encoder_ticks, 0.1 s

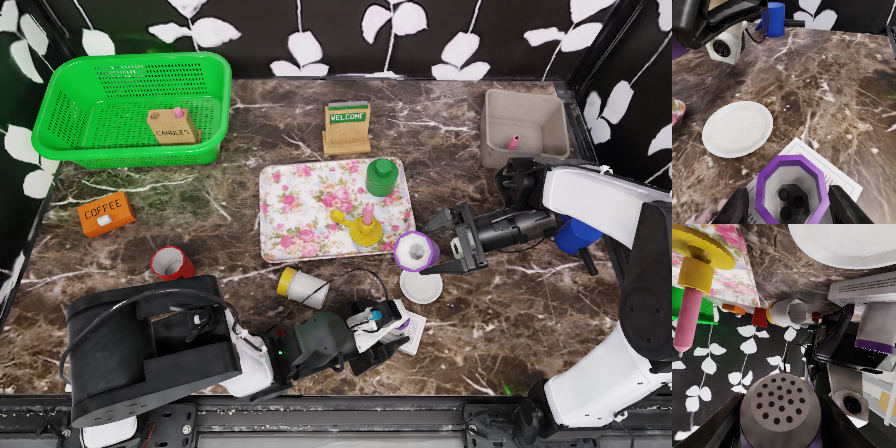R joints 1 102 58 -62 -65 59, 250 -146 120, -13 90 -41, -95 -23 -20, 52. L joints -73 116 30 63 -3 1, 156 -106 34, 35 -85 -39, -92 -38 0, 55. Camera -3 -2 719, 45 -1 -89, 0 -100 1
2065,3214,2708,1344,1311,2723,52,1220,3370,2394,2770,2018,2055,55

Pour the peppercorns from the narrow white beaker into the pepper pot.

2065,3214,2708,1344,1311,2723,40,1222,3378,2404,2764,2017,2055,55
